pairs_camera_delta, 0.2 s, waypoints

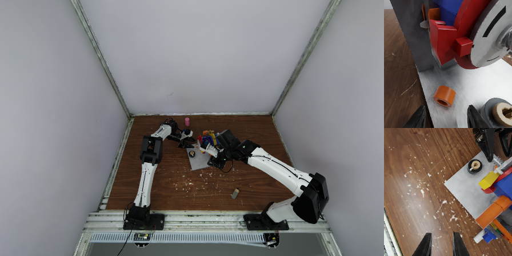R 96 172 793, -49 39 78, 47 -64 61, 26. L 6 105 1036, 92 37 14, -21 75 -63, 50. Camera 910, -2 -64 -77

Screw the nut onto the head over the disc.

R: position x=-1 y=-1 z=+0 rotation rx=+0.2 ry=+0.4 rz=-0.2 grip=-1 | L: position x=+20 y=+9 z=+8 rotation rx=+0.4 ry=+0.8 rz=+0.4 grip=-1
